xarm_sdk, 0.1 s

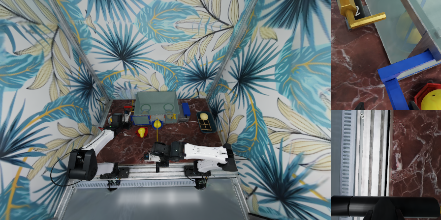R 44 -14 185, 0 39 -92, 100 3 1, 24. L 366 237 127, 67 -23 -71, -32 -95 1, 48. Camera -105 -34 923, 60 -4 -80, -3 -100 3
right.set_servo_cartesian([44.5, -13.9, 185.3, 179.2, -23.2, 92.0])
right.set_gripper_position(214)
left.set_servo_cartesian([366.1, 236.8, 127.1, 179.3, -44.8, -17.9])
left.set_gripper_position(426)

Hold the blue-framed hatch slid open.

right.set_servo_cartesian([43.3, -10.5, 180.4, 179.4, -23.0, 92.5])
right.set_gripper_position(0)
left.set_servo_cartesian([366.2, 237.1, 127.2, 179.3, -44.9, -17.9])
left.set_gripper_position(425)
